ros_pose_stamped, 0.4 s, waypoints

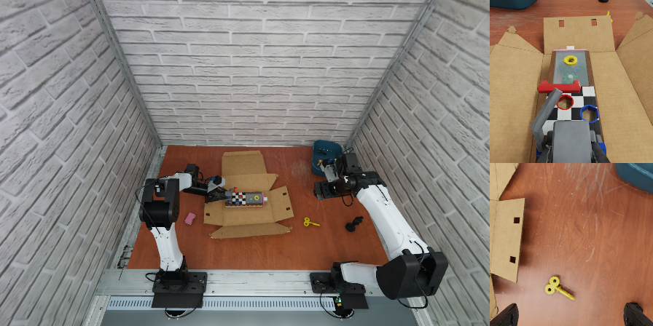R 300 -271 203, 41 8 -91, 18 -98 0, 85. L 349 147 84, 4 -91 -42, -100 -4 -1, 25. Camera -124 64 901, 63 -1 -78, 0 -100 1
right_pose: {position: {x: 0.3001, y: -0.2710, z: 0.2035}, orientation: {x: -0.973, y: -0.088, z: -0.213, w: 0.020}}
right_gripper: {position: 0.0848}
left_pose: {position: {x: 0.3493, y: 0.1471, z: 0.0839}, orientation: {x: 0.606, y: -0.586, z: 0.390, w: 0.369}}
left_gripper: {position: 0.0253}

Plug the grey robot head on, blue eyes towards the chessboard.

right_pose: {position: {x: 0.2999, y: -0.2710, z: 0.2037}, orientation: {x: -0.973, y: -0.089, z: -0.213, w: 0.020}}
right_gripper: {position: 0.0850}
left_pose: {position: {x: 0.3492, y: 0.1470, z: 0.0863}, orientation: {x: 0.605, y: -0.588, z: 0.392, w: 0.367}}
left_gripper: {position: 0.0196}
